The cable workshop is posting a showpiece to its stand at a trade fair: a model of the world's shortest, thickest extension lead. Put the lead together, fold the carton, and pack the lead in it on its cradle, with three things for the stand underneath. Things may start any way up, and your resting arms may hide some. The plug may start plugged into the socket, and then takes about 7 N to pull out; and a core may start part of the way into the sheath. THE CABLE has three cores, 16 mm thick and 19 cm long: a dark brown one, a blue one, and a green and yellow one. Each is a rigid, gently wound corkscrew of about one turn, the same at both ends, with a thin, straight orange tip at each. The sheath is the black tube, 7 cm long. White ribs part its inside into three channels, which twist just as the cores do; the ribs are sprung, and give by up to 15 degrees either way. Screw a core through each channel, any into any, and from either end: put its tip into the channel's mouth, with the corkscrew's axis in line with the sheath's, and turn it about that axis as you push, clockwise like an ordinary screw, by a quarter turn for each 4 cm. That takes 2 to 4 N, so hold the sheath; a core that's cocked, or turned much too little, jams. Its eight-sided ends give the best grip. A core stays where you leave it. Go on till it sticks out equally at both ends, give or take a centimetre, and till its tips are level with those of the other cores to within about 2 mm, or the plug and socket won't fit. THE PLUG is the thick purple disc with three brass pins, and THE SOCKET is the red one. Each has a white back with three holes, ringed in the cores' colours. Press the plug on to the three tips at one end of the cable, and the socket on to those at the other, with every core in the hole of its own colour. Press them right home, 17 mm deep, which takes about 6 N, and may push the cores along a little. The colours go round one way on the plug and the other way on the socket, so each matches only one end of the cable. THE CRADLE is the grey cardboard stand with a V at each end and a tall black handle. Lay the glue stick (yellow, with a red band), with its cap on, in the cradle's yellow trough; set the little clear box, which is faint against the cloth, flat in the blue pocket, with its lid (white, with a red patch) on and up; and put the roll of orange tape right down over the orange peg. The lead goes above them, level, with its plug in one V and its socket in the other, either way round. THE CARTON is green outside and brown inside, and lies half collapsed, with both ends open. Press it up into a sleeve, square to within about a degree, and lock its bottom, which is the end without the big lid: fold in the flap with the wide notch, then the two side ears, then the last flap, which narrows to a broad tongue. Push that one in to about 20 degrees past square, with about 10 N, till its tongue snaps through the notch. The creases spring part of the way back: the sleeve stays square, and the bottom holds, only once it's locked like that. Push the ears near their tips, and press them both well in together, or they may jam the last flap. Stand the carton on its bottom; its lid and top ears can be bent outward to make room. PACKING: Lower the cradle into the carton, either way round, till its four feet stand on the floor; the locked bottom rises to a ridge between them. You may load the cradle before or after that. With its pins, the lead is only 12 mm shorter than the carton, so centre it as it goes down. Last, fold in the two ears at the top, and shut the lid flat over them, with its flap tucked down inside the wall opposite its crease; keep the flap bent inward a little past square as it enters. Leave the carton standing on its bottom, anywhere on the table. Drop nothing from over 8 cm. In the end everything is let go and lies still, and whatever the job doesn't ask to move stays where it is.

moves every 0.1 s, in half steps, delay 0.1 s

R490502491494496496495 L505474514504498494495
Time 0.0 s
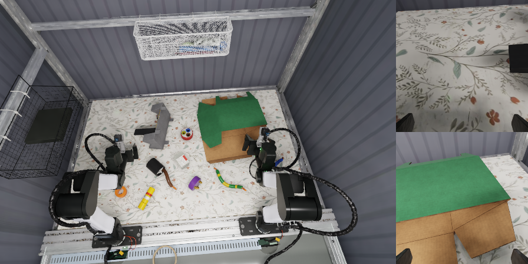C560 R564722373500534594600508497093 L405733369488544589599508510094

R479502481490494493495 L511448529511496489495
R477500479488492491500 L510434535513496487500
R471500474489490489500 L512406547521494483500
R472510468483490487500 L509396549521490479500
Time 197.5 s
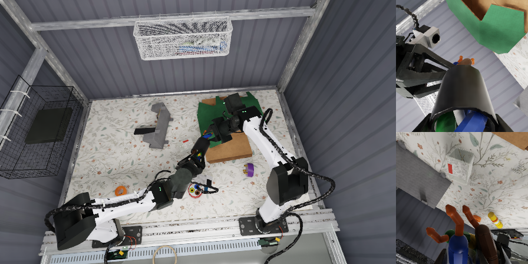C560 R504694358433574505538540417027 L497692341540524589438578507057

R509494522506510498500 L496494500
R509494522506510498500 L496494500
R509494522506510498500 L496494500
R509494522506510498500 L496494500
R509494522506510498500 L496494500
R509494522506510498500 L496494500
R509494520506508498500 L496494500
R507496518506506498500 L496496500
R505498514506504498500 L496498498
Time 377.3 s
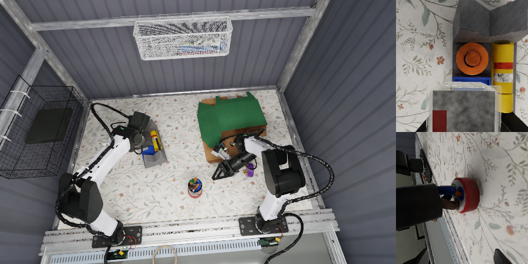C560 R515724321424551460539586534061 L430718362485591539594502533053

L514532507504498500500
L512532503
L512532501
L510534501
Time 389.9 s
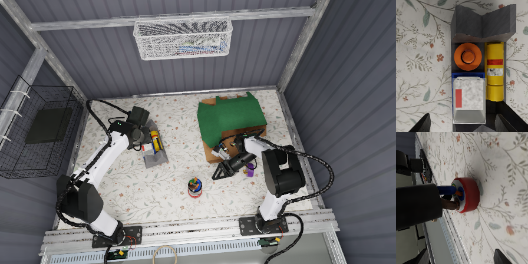C560 R515724321424551460539586534061 L432708362487591538595500532062

L500494502
hold
hold
hold
R510474507504500498528 L500472502500498504526
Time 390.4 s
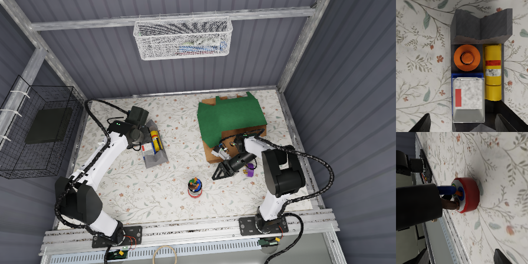C560 R515724321424551460539586534061 L432707362487591539595500532062

R521448515506500498528 L500446502500498504526
R535428524506494492514 L507426480504510502515
R548418531509490486500 L518426457508522500500
R553450523505480472500 L526452433510536503500
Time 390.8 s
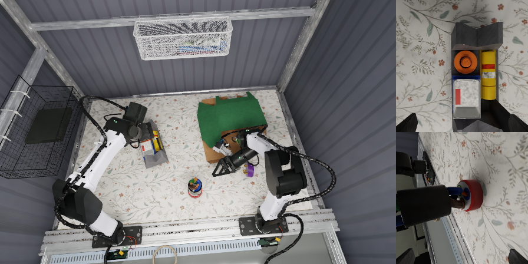C560 R518716326424553462540584537088 L432699361488589543596499530088

R556484511502472462500 L532466430516544501500
R554510503502466454500 L537482436520548501500
R556522501503462452500 L545486450524550499500
R556522503507460450500 L552488455526550497500
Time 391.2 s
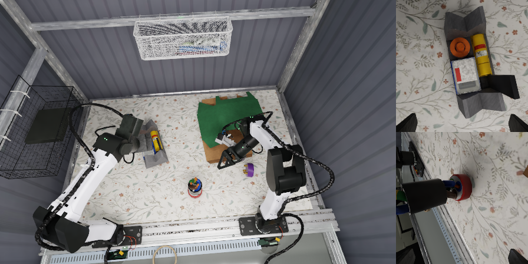C560 R525714331439567457548574547088 L435694348496585553600499509088

R554520503509460452500 L554486455528550495500
R552522503510460452500 L557488449530548496500
R554522503510460452500 L561492445534546498500
R552522505512462455500 L567498445532540494500
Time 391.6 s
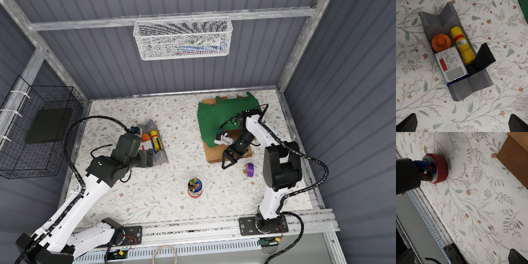C560 R530716333462580454552559561088 L442694336511577563599499484088

R548522509514464457500 L567500449530532492500
R540518508512470465500 L554498469525520489500
R540520508514468465500 L554500471525516489500
R542522510518466463500 L556502465525516487500
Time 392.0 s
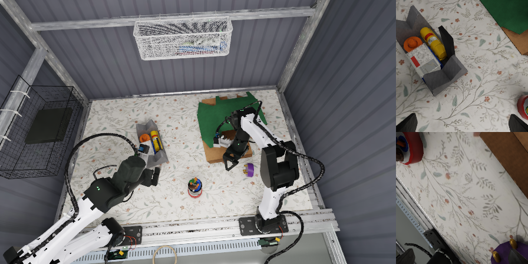C560 R535718334483588456551546573088 L451696326524569568594500466088

R536518510516472471500 L543498476521510487500
R538518508518470469500 L543496474521508485500
R542516506520468467500 L547494474521508483500
R546516504524462461500 L558502459523512485500
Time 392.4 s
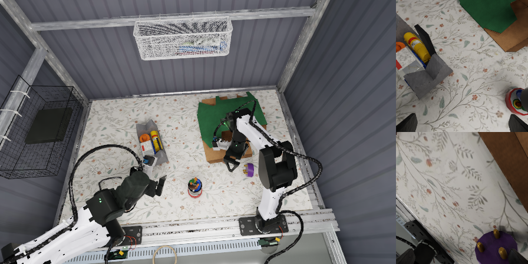C560 R538721335500592461546535582088 L458699319534561571590500457088

R546512508526458461500 L558504455523512483500
R547508512530458462500 L556506461525506483500
R551508515530458462500 L554508465525502481500
R553508513528458461500 L556512469527498479500
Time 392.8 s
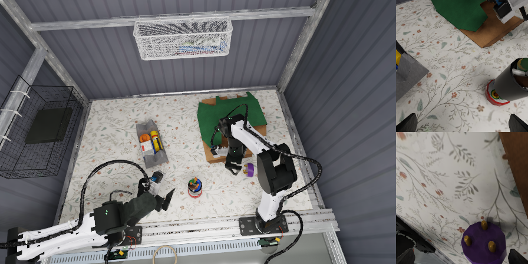C560 R543724334522593472533520592088 L466704308545553572584502446088

R553508515528456459500 L556510469531494478500
R551504515528458461500 L553510475531488476500
R549502517526462465500 L549508479532482472500
R541496518524470471500 L543500488530478468500
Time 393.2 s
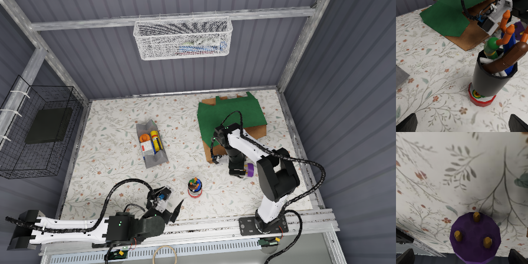C560 R549726333540590486516508598088 L475710301549540577582507444088

R535494520519476477500 L536496492528478467500
R525492519515482483500 L532494494526480469500
R517492515513488487500 L530488492524482467500
R513490513511492491500 L527492489522484471500
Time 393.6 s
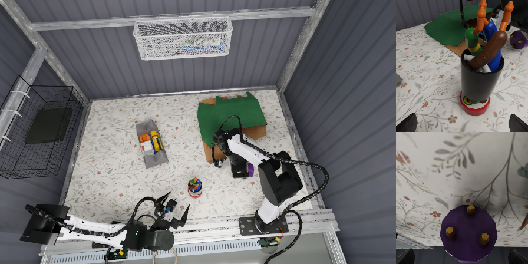C560 R552727334547588494509502600088 L480714299547526585586507450088

R511490511509494490500 L525494489519484475500
R512490509508494492500 L516490495513488481500
R512490509506494492500 L510494499509490484500
R512490509506494492500 L506498500507492488500
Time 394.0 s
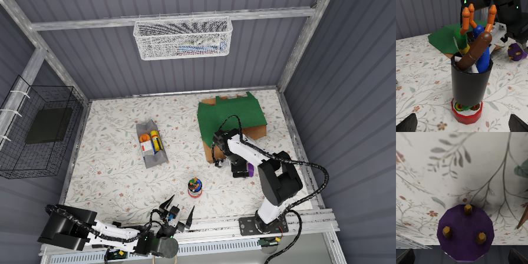C560 R552727334547588495508502600088 L483714298544515588589503455088

R512490507506494492500 L504512498506494494500
R512490507506496492500 L504514496506498498500
R512490507506496492500 L502514496
R512490507506496492500 L502514498
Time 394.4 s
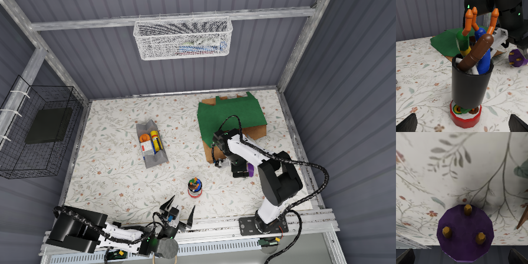C560 R552727334547588495508502600088 L483715297543512589590501456088

R512490507506496492500 L504512498
R512490507506496492500 L504510498
R512492505504496492500 L506506498
R510494501502498494500 L508504498500502502500
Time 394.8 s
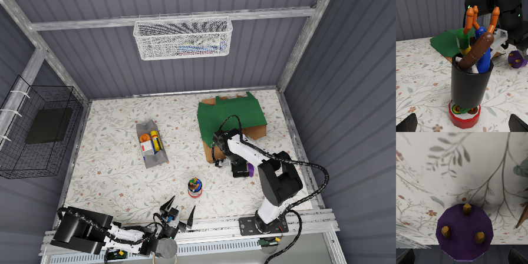C560 R552726335548588496508501600088 L484715297543511589590499456088

R506496498 L506506498
R506498498 L506506498
R506496498 L506506498
R506498498 L506506498
R506498498 L508506496
R506496498 L508506496
R506496498 L508506496
R506498498 L506506498
R506498498 L506506498
R506496498 L506506498
R506496498 L508506496
R506498498 L508506496
R506496498 L506506498
R514508501 L506506498
R522520501502500494500 L506506498
R528532501500498494500 L506506496
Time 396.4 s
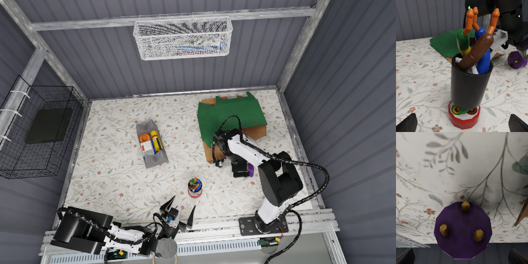C560 R553727334549587496507501600088 L484715297543511589590499456088

R528536505 L506506498
R521528511 L506506498
R519526511 L506506498
R518524509 L506506496
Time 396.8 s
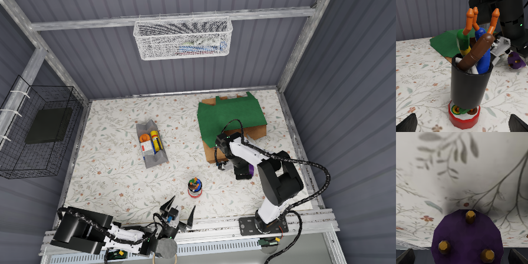C560 R556731334550587496506501600088 L484715297543511589590499456088

R518524505 L506506496
R516522505 L506506498
R514520507 L506506498
R516520505 L506506498
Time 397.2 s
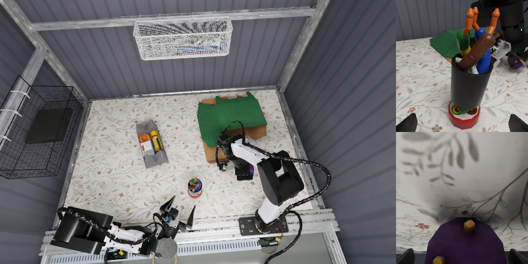C560 R557734334549587497506500600088 L484715297543511589590499456088

R514516505 L506506498
R512512503 L506506498
R506504502 L506506498
R504500500498502498500 L508506496
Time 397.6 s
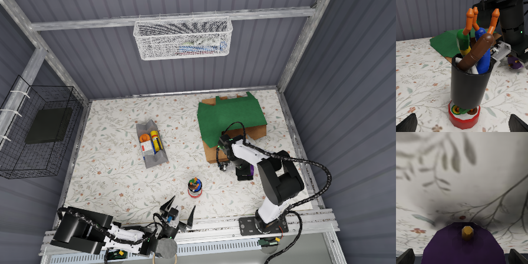C560 R558735334549587498506499600088 L484715297543511589590499456088

R504500500 L508506496
R504500500 L506506496
R504500500 L506506498
R504500500 L506506498
R504500500 L506506498
R504500500 L506506498
R504500500 L506506498
L506504498
L506504496
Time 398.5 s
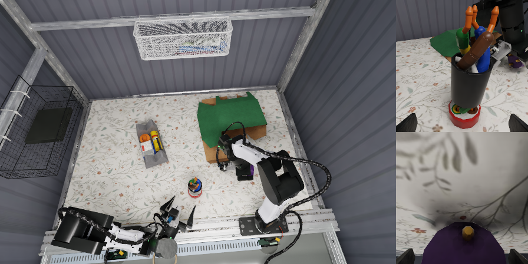C560 R558735334549587497506500600088 L484716297543511589590500456088

L506504496
L506504496
L506504498
L506504498
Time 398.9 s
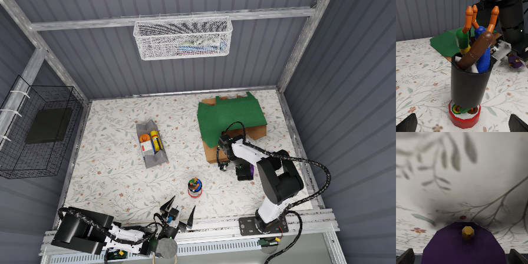C560 R558735334550587496506501600088 L484716297543511589590500456088

L506504498
L506502498
L506502498
L506502498
L506502498
R500500500500500500460 L506502498
R500500500500500500460 L506500498
R500500500500500500460 L506500498
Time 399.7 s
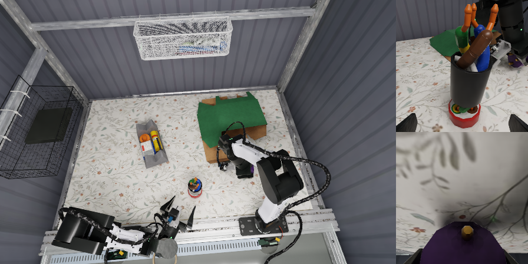C560 R558735334550587496506500600064 L484716297543511589590501456088

R500500500500500500460 L506500496
R500500500500500500460 L506500496
R500500500500500500460 L506500498
L504500498
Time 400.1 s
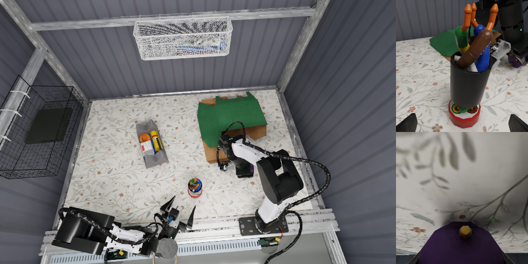C560 R558735334550587496506500600064 L484716297544511589590501456088

L504500498
L506500498
L504500498
L506500498
L506500498
L504500498
L506500498
L506500498
L504500498
L506500498
L506500498
L506500498
R498476504502500500490 L506500498
R496452508504500502490 L506500498
R494424504 L504500498
R496406496504500506490 L504500498
R483394481505506516490 L504500498
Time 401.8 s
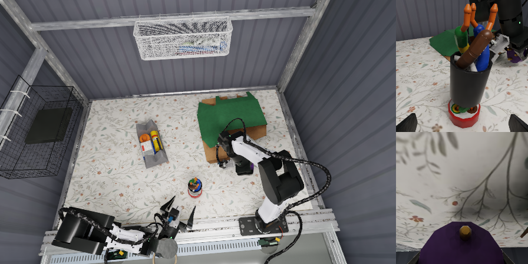C560 R557728336549587498507499600064 L484716297544511589590501456088

R468392468507510528490 L504500498
R452400457510514539490 L504500498
R444410453512516545490 L504500498
R438420451514516547490 L504500498
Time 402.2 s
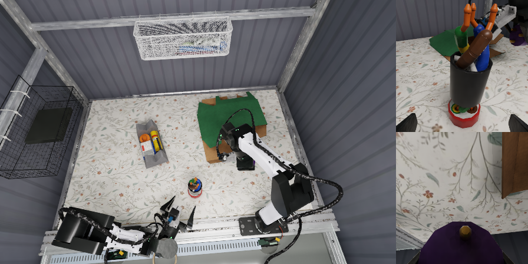C560 R553712334536593502514492599064 L484716297544511589590501456088

R430426454517516549490 L504500498
R426432456519516551490 L504500500
R426434460521518553490
R424434466525518555490
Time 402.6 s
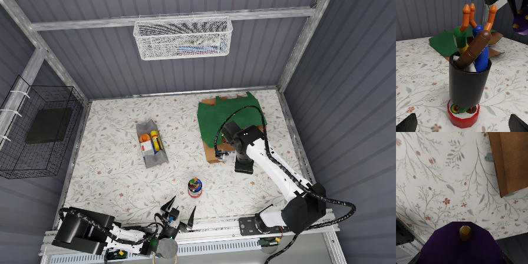C560 R545702328518598509523487596064 L484716297544511589590501456088

R419432472527518557490
R415434476529518558490
R413434479529518560490
R415442478527518559490
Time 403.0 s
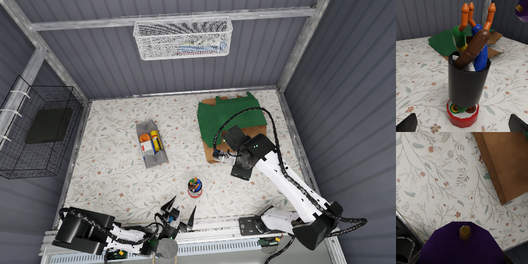C560 R537694321499598520533482592064 L484716297544511589590501455088

R417446480525518561490
R419448486527518559490
R420450490529520560490
R414448494529520562490
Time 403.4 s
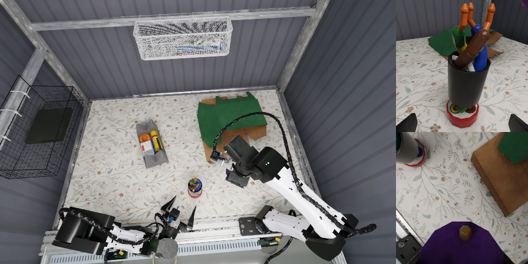C560 R529689316481593531544480588064 L484716297544511589590501455088

R412444497531520566490
R408440503531522568490
R406438505530524570490
R404438505530524572490
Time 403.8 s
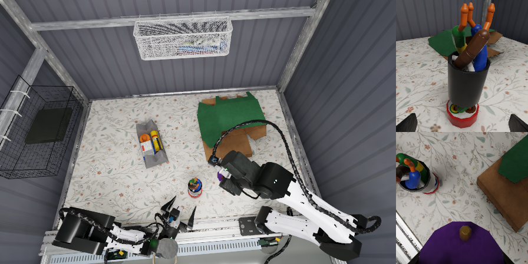C560 R520686311465584541553481583064 L484716297544511589590501455088

R404436505530526574490
R408434503530526578490
R410428501530528580490
R414428498530530582490
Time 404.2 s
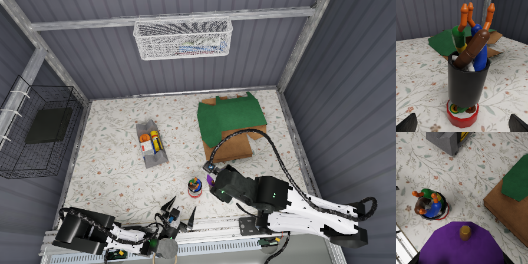C560 R510686308453571553561483578064 L484716297544511589590501455088

R420428494530530582490
R428446504524528569490
R437458515517524559490
R443464521511518549490
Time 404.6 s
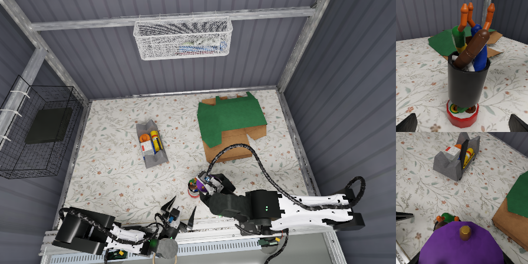C560 R501687305446555564569485571064 L484716297544511589590501455088

R453462516508512542490
R455464510504506538490
R460464508502504536490
R460470508500502534490
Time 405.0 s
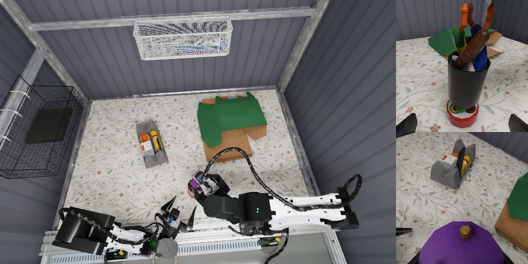C560 R498688307445551567571487569064 L484716297544511589590501455088

R464472508500502530490
R464472506500500530490
R462470504500498530490
R466468500500498530490
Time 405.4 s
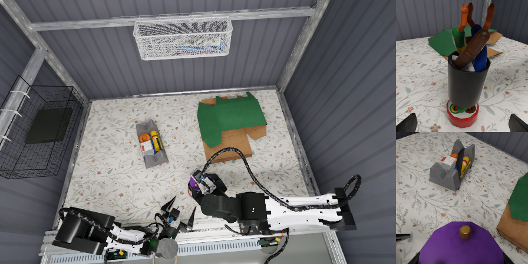C560 R496690308446550568573488567064 L484716297544511589590501455088

R468466498501496528490
R474458497500496530490
R478454497502498530490
R478454497502498530490
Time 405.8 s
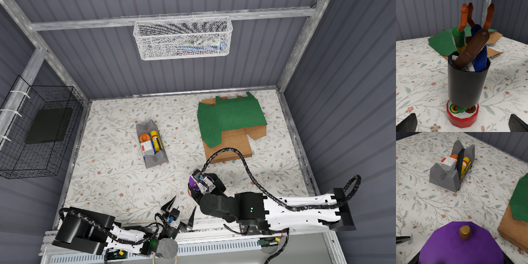C560 R496690308446550568573488567064 L484716297544511589590501455088

R478454497502498530490
R478454499502498530490
R478454499502498530490
R478454497502498530490
R478454497502498530490
R480454497502498530490
R478454499502498530490
R480456499503498528490
R478456497503498528490
R478456497503498528490
R478456499503498528490
R478456499503498528490
R500500500500500500490
hold
R498496500
R492486500499500510490
R492486500499498510490
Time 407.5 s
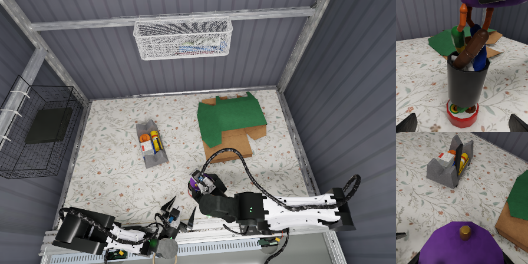C560 R497692309448552568573485567064 L484716297544511589590501455088

R484476497501498516490
R474454497500498530490
R470442496502496538490
R470444496502496538490
R470444496502496536490
R474450497500498534490
R476454497500496530490
R476456497500496530490
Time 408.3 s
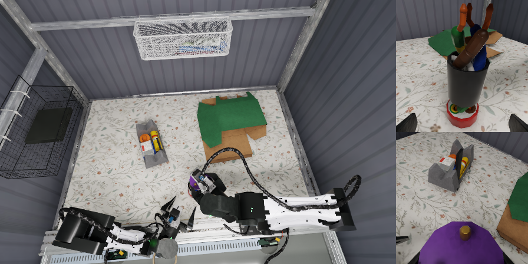C560 R496690309447550568573488567064 L484716297544511589590501455088

R476456497500496530490
R476456497500498530490
R476456497500498530490
R476454497500496530490
R476454497502496530490
R476454497502496530490
R476456497500498530490
R476456497500498530490
R476456497500498530490
R500500500500500500490
hold
R498496500
R492486500499500510490
R492486500499500510490
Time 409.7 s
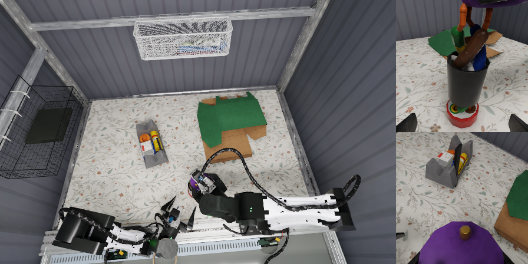C560 R497692309449552568573485566064 L484716297544511589590501455088

R490468499499498518490
R490432499500496532490
R490414497500496538490
R486416497502496538490
R480424497502496536490
R478438497500496532490
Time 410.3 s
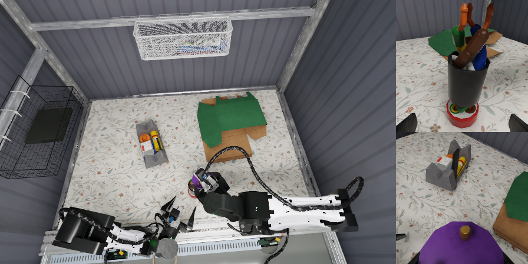C560 R499688309447550568574488566064 L484716297544511589590501455088

R478444497500496530490
R478444497500496530490
R478444497500496530490
R478444497500496530490
R478444497502496530490
R478442497502496530490
R478442497502496530490
R478444497500496530490
R478444497500496530490
R478444497500496530490
R478444497500496530490
R500500500500500500490
